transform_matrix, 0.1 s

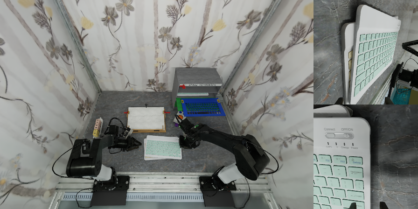R 204 -126 48, 0 18 -98, -9 -98 -18, 22. L 208 168 55, 11 -86 -50, 8 -49 87, 39. Camera -107 61 878, 63 -1 -78, 0 -100 2
right matrix: 0.996 -0.087 -0.001 0.204 -0.086 -0.980 0.179 -0.126 -0.016 -0.178 -0.984 0.048; gripper: 0.022
left matrix: 0.991 0.075 0.111 0.208 0.134 -0.490 -0.861 0.168 -0.010 0.868 -0.496 0.055; gripper: 0.039

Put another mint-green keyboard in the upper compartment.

right matrix: 0.996 -0.087 0.003 0.205 -0.086 -0.979 0.183 -0.124 -0.013 -0.182 -0.983 0.044
left matrix: 0.991 0.070 0.111 0.208 0.131 -0.474 -0.870 0.165 -0.008 0.878 -0.479 0.051
